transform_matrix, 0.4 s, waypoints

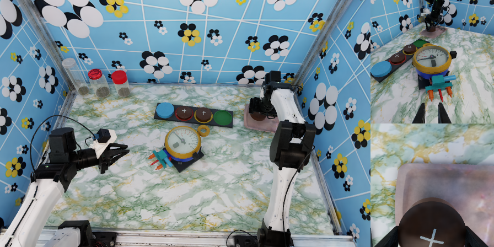R 539 -361 60, 32 -3 -95, -14 -99 -2, 74. L 254 172 215, 44 -84 -33, -89 -46 0, 15. Camera -93 -31 884, 56 1 -83, 2 -100 1
right matrix: 0.938 -0.141 0.315 0.539 -0.139 -0.990 -0.030 -0.361 0.316 -0.015 -0.949 0.060; gripper: 0.074
left matrix: 0.155 -0.886 0.437 0.254 -0.291 -0.464 -0.837 0.172 0.944 0.003 -0.330 0.215; gripper: 0.015

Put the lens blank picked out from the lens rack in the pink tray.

right matrix: 0.922 -0.208 0.326 0.540 -0.196 -0.978 -0.070 -0.398 0.334 0.001 -0.943 0.049; gripper: 0.033
left matrix: 0.154 -0.886 0.437 0.254 -0.291 -0.463 -0.837 0.172 0.944 0.002 -0.329 0.215
